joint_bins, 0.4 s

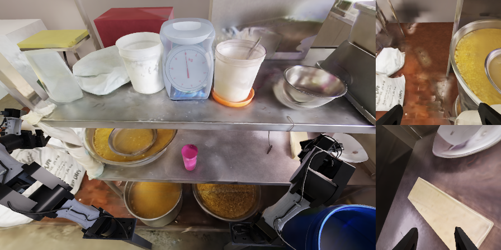R joints -44 103 57 14 -3 43, 370 -644 113, 65 -54 -54, -74 -28 -61, 45. L joints 64 90 96 -60 50 47, 273 584 324, 85 1 -53, 0 -100 -1, 92. Camera -117 -51 810, 67 4 -74, 4 -100 -3

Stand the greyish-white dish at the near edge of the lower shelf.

96 165 174 106 116 192 126 128 128 128 128 128 128 255
